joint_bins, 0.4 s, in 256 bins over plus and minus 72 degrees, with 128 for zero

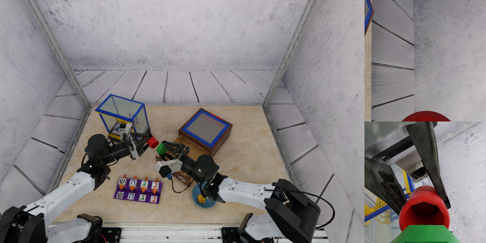R joints 52 77 31 53 -4 -60, 250 28 266, 56 82 12, 34 -36 87, 48. L joints -18 65 33 32 44 -90, 288 83 273, 46 -89 -1, 0 -1 100, 35. Camera -141 -46 879, 65 0 -76, 0 -100 0

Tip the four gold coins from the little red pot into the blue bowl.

128 128 128 128 128 128 9 124 131 126 133 123 127 0
